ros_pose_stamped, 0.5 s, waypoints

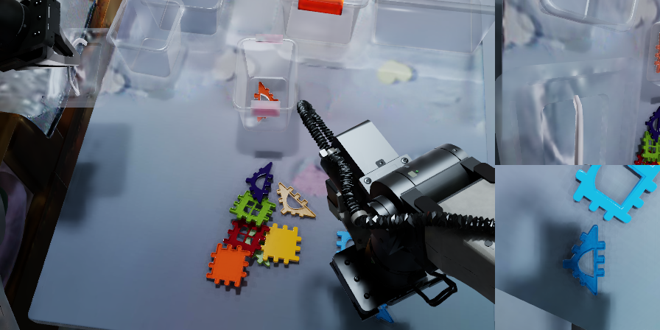R 200 -114 88, -2 -1 -100, 45 -89 0, 54. L 463 266 174, 22 -40 -89, -2 -91 41, 5. Camera 22 6 726, 46 5 -88, 3 -100 -4
right_pose: {position: {x: 0.1998, y: -0.1135, z: 0.0885}, orientation: {x: 0.973, y: 0.231, z: -0.010, w: 0.005}}
right_gripper: {position: 0.0538}
left_pose: {position: {x: 0.4632, y: 0.2659, z: 0.1735}, orientation: {x: 0.971, y: 0.014, z: 0.111, w: 0.209}}
left_gripper: {position: 0.0054}

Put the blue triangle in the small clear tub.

right_pose: {position: {x: 0.2019, y: -0.1170, z: 0.0123}, orientation: {x: 0.970, y: 0.245, z: -0.007, w: 0.003}}
right_gripper: {position: 0.0542}
left_pose: {position: {x: 0.4633, y: 0.2659, z: 0.1736}, orientation: {x: 0.971, y: 0.014, z: 0.111, w: 0.209}}
left_gripper: {position: 0.0000}
